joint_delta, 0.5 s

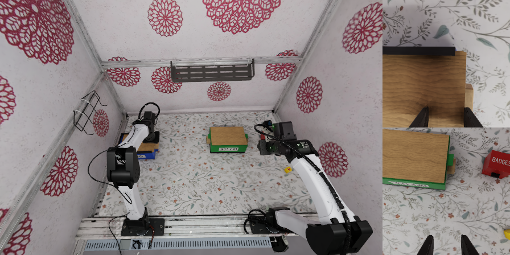R joints 4 68 69 -58 -1 0, 297 -280 229, 57 5 -82, 8 -100 -1, 30. L joints -2 113 90 -49 -8 -1, 444 307 93, 31 13 -94, 1 -99 -13, 39. Camera -115 52 888, 64 1 -77, -2 -100 -3

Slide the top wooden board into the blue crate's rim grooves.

R500500500500500500499 L515505498503521519499
